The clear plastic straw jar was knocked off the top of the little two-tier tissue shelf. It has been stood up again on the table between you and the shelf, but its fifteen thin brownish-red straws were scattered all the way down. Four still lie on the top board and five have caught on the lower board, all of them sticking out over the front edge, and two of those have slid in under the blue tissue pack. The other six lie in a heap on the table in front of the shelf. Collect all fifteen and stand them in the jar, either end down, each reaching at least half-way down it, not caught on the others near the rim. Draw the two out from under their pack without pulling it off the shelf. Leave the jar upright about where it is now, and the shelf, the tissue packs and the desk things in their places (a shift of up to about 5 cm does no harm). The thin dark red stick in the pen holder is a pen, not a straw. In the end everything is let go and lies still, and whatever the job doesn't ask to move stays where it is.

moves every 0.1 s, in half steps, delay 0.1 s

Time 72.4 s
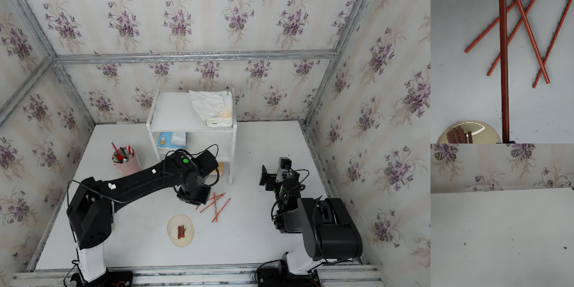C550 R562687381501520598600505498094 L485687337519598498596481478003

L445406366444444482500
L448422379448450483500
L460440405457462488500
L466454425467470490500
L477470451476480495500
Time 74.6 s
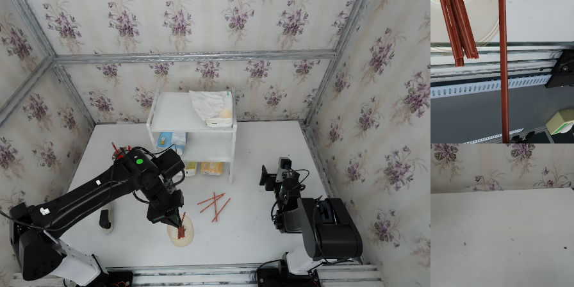C550 R562687381501520598600505498094 L475667313544583466588468535003

L501480485445468480500
L492510494451474482500
L488532505457478483500
L489564517463486489500
L496584531470494492500
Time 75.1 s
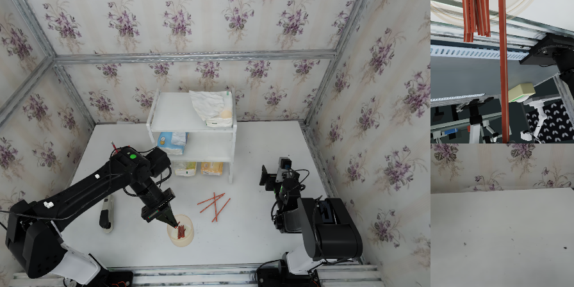C550 R562687381501520598600505498094 L471670313558568454576477561003

L502588537477500493500
L502580532483502494500
L502558523488502492500
L503544517490502493500
L502528510494502495500
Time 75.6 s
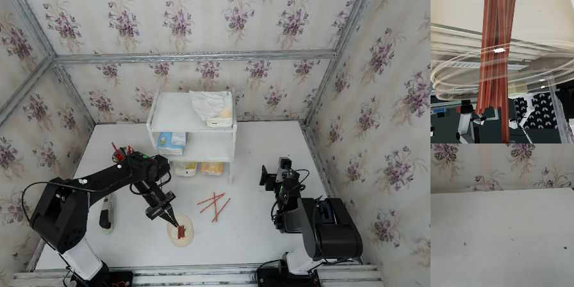C550 R562687381501520598600505498094 L470685319559561447574485565003

L503516504495502496500
L504508497495502496500
L502506496495502497500
L502506496
L502506496
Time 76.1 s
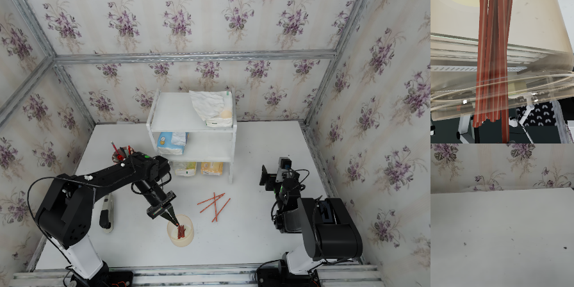C550 R562687381501520598600505498094 L470686320559560447574484565003

L502506496
L502504496
hold
hold
hold
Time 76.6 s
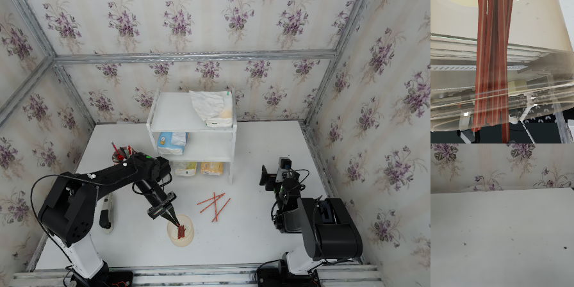C550 R562687381501520598600505498094 L471687320560559446574484565003

hold
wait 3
L494488499501500507518
L487476503504498515518
L496470522526502524511
L507466546549506531500
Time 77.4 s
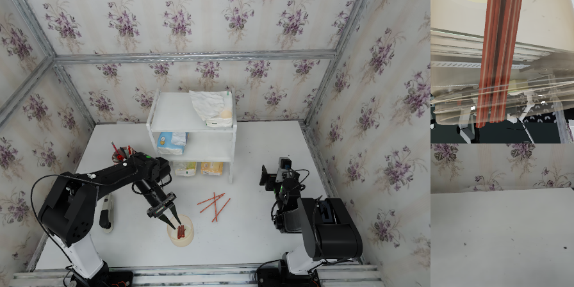C550 R562687381501520598600505498094 L470686320557561445575489565020

L529472568575514537500
L547484581591518542500
L561506597600516545500
L568520611606512543500
L569536619606508543500
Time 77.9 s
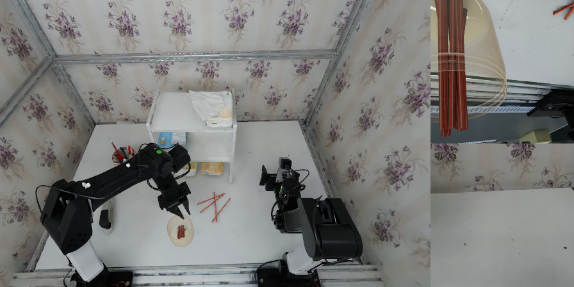C550 R562687381501520598600505498094 L480684328533591474588480543020

L571546622606508543500
L575548619608508540500
L579540617609508536500
L578538605605510532500
L579534597600510527500
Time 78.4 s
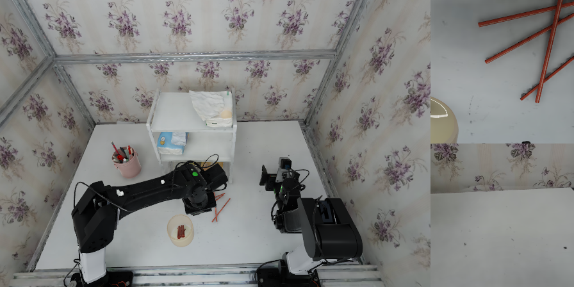C550 R562687381501520598600505498094 L492699339505598520598491519020

L569530583587508518500
L560526572574508512500
L541522562555504505500
L524528554541502502500
L514524545531498500500
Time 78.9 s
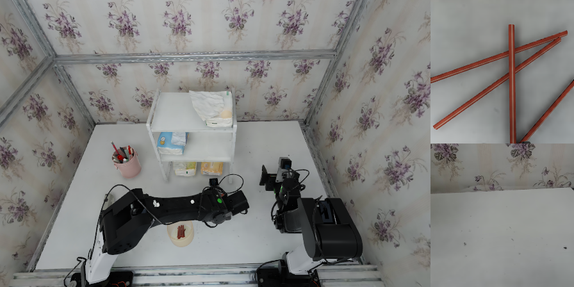C550 R562687381501520598600505498094 L500712345495587549600500509020

L516516539526498497500
L517508533522498495500
L516506530520498496500
L512500526519498498500
L510496525517498497500
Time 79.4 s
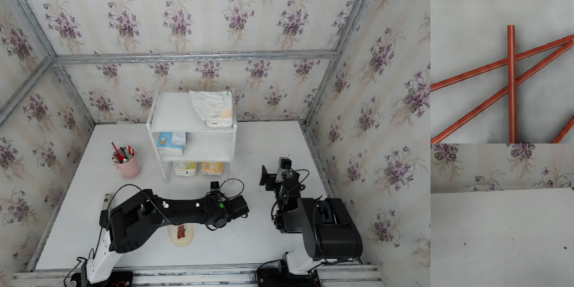C550 R562687381501520598600505498094 L500717346494585552600501509020

L511494523517498497500
L509494522517500497500
L510494521514500498500
L510494521514498498500
L507494517513498497500
